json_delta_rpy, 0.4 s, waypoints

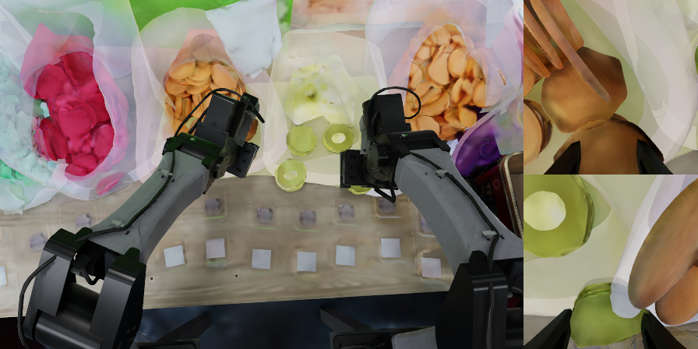R 339 -214 30, 14 -1 -99, -10 -99 0, 63. L 407 36 27, 35 -21 -91, -50 -87 0, 52. Camera 149 -6 761, 27 -1 -96, -5 -100 -1

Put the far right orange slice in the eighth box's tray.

{"right": {"grip": 0.69}, "left": {"position": {"x": -8.2, "y": -5.6, "z": 33.3}, "rotation": {"roll": -0.1, "pitch": -0.2, "yaw": -1.4}, "grip": 0.51}}
